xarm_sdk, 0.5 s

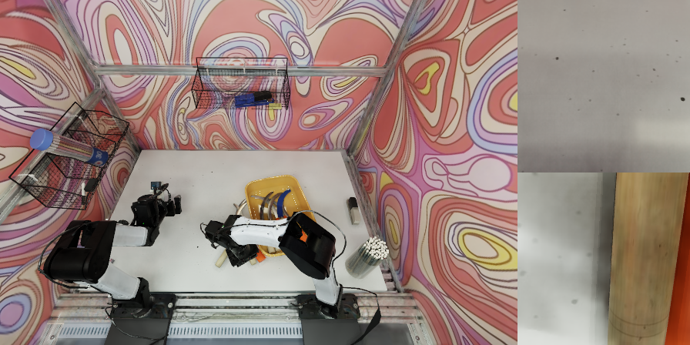R 151 -33 42, 3 -17 -98, 45 -88 17, 31. L 383 307 85, 89 4 -45, 4 -100 0, 93. Camera -139 -72 883, 64 0 -77, 0 -100 0
right.set_servo_cartesian([150.7, -32.7, 42.1, 170.5, 2.9, 26.7])
right.set_gripper_position(280)
left.set_servo_cartesian([383.4, 307.1, 84.9, -179.8, -63.4, 2.3])
left.set_gripper_position(850)

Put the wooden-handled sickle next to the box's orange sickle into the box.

right.set_servo_cartesian([152.7, -38.8, 44.2, 169.5, 1.4, 25.7])
right.set_gripper_position(297)
left.set_servo_cartesian([383.4, 307.2, 85.1, -179.8, -63.4, 2.3])
